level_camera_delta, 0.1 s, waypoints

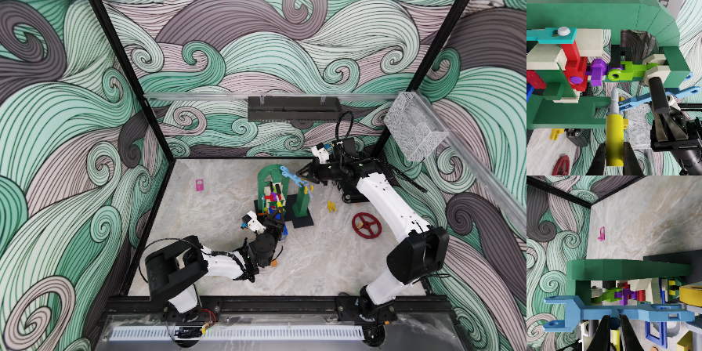R 137 605 516, -74 56 37, 63 77 12, 10. L 61 687 407, 34 0 94, 0 -100 0, 15. Camera 887, 0 76 64, 100 0 0

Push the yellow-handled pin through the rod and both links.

R507509501501500500490 L501500500501500500485
